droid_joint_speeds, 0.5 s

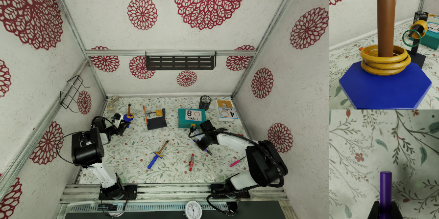R joints 21 87 44 -33 -6 -19, 268 -180 43, 23 18 -95, 66 -75 2, 12. L joints 22 103 39 31 63 30, 398 299 116, 69 -69 -24, -71 -71 -1, 19. Camera -127 54 885, 64 -1 -77, -1 -100 0

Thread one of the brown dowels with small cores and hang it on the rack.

[0.00, 0.06, -0.06, 0.13, 0.00, -0.01, 1.00, 0.00, 0.00, 0.00, 0.00, 0.00, 0.00, 1.00]
